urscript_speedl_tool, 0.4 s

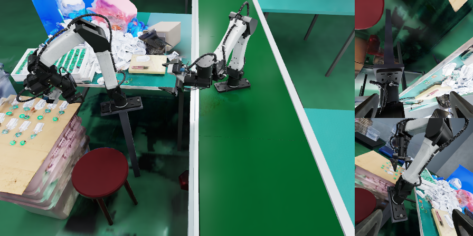R -48 605 756, -98 6 21, 14 -55 82, 94. L -455 754 809, 26 88 39, -52 -21 83, 94. Camera 867, 1 75 66, 100 -2 0

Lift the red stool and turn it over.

speedl(in_tool([0.048, -0.109, -0.018, 0.02, 0.18, -0.11]), a=5) # right
rq_move(0) # right
speedl(in_tool([0.059, -0.106, -0.003, -0.17, 0.05, -0.07]), a=5) # left
rq_move(0) # left
